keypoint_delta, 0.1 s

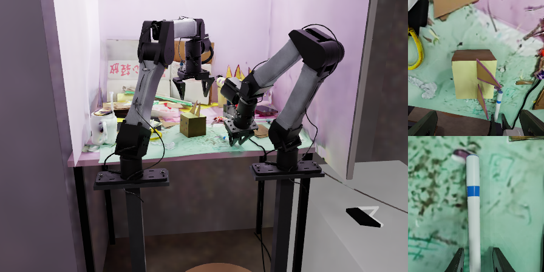R 109 494 1269, -16 91 39, 91 -2 42, 32. L -37 362 1403, 1 100 1, 89 -1 46, 91. Camera 510, 0 35 94, 100 0 0

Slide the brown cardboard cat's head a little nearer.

R498486499482497494505498508 L500526502502503496492499495
